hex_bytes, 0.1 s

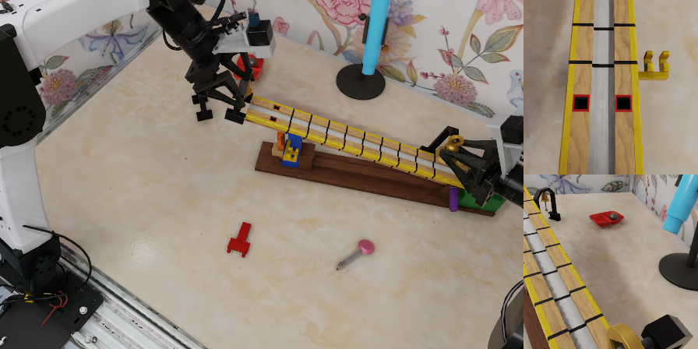R 314 574 427, -68 15 72, 72 -5 69, 27. L -37 521 520, 58 80 -15, -23 -2 -97, 63. Camera 714, -1 83 55, 100 1 0

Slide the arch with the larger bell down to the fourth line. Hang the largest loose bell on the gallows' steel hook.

7FD80A80A80F8097F8FFF7F87FC7F4800800800C38
